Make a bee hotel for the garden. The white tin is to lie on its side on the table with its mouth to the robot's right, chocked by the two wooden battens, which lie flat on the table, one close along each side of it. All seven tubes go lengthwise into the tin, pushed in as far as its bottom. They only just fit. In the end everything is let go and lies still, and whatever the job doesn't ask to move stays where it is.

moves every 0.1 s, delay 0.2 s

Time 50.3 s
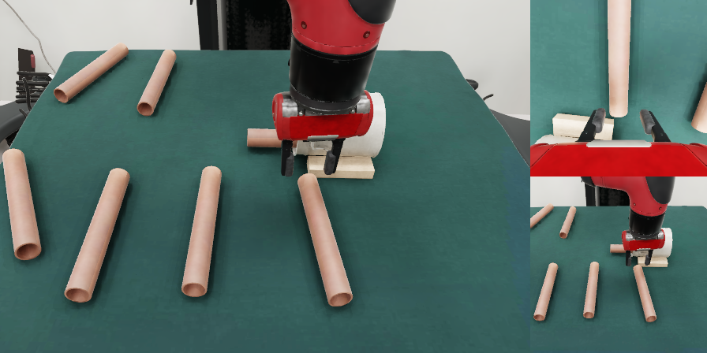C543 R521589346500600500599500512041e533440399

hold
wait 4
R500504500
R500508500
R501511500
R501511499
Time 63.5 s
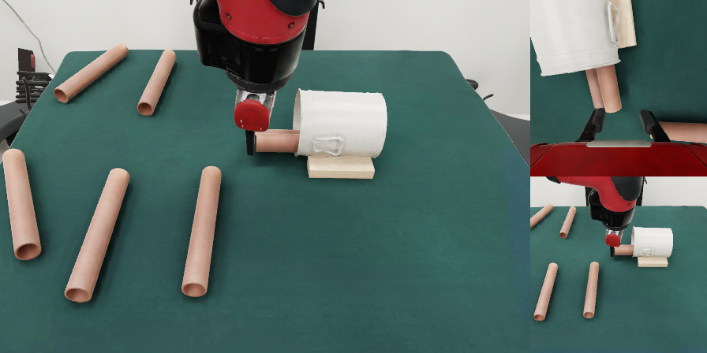C543 R503585360502596527521473594041e513437396

R491505495496522504500e493500499
R490505495496524505500e492501499
R489505493496525505500e492501499
R489505493495526505500e492501499
R488506493495528504500e491500499
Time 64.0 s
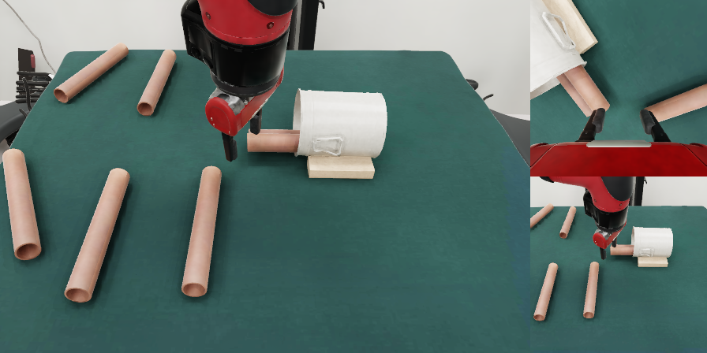C543 R499586356503598518560484578041e511437396

R488505495496527504500e491500499
R487505494496527504500e491500499
R488505494495526503500e492500499
R488504495496525503500e492500500
R488504497497523503500e492500500
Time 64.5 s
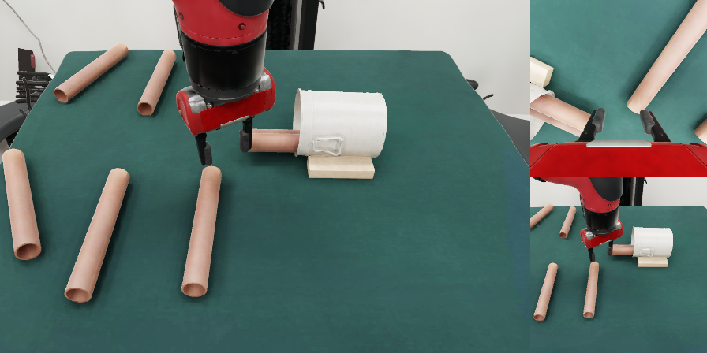C543 R494588351502600507592495539041e507437396

R489503495496520502500e493500500
R491503497497518501500e494500500
R492502499498515501500e495500500
R493502498498511501500e496500500
R496502500499506500500e498500500
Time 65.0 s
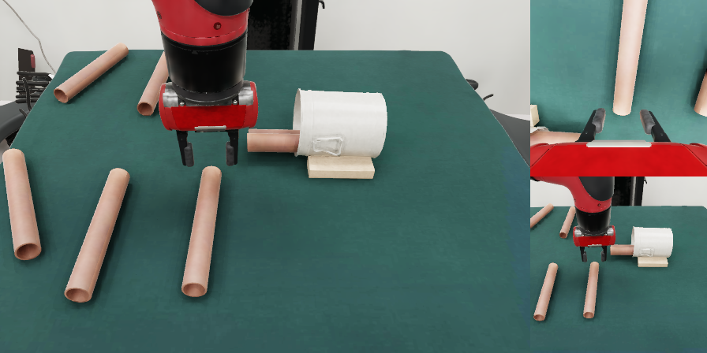C543 R489589349500600501600500504041e504437396

R498501501e499500500
R499501502
hold
hold
hold
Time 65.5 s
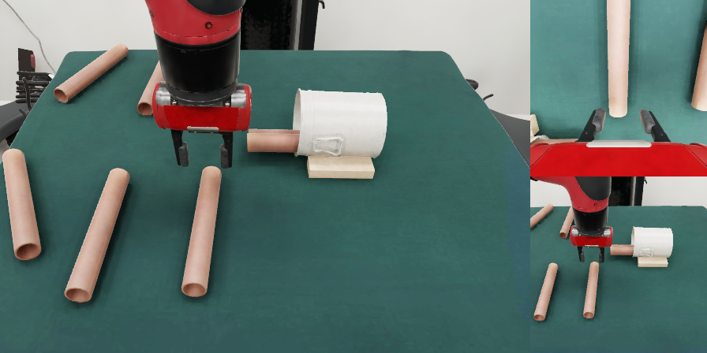C543 R488589349500600500600500499041e504438395

R500505501
R500509500
R500512500
R500511499
R501511500
R501511500
R501511500
